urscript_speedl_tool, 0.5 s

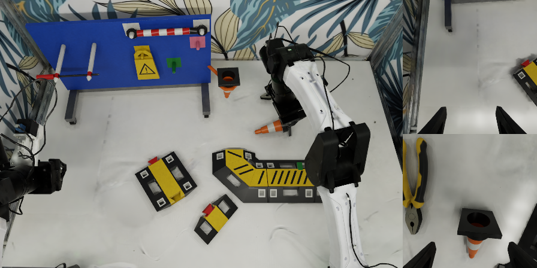R 226 771 490, 24 97 7, 29 -1 -96, 85. L -357 643 264, 1 82 57, 100 0 -2, 58. Camera 861, -2 88 48, 100 2 0

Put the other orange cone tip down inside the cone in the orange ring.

speedl(in_tool([-0.001, -0.003, 0.022, 0.02, 0.00, 0.14]), a=5) # right
rq_move(16) # right
speedl(in_tool([0.000, 0.000, 0.000, 0.00, 0.00, 0.00]), a=5) # left
rq_move(91) # left
